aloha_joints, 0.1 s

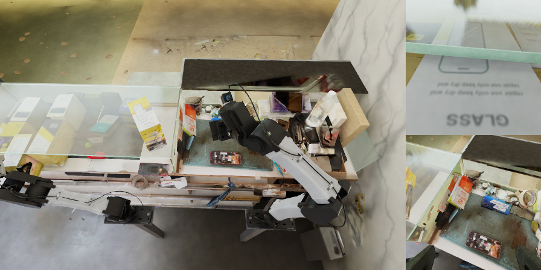R joints 52 77 97 -64 24 21, 260 -87 353, 73 26 -63, 35 -94 1, 91. L joints 87 147 128 -55 66 71, 178 834 96, 92 6 -39, 9 -100 4, 92. Camera -178 -28 940, 54 2 -84, 3 -100 -1
[1.520, 2.569, 2.234, -0.967, 1.146, 1.240, 1.00, 0.909, 1.348, 1.688, -1.111, 0.419, 0.366, 0.99]

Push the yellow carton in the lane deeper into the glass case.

[1.587, 2.571, 2.253, -1.046, 1.171, 1.316, 1.00, 0.909, 1.348, 1.688, -1.111, 0.419, 0.366, 1.00]
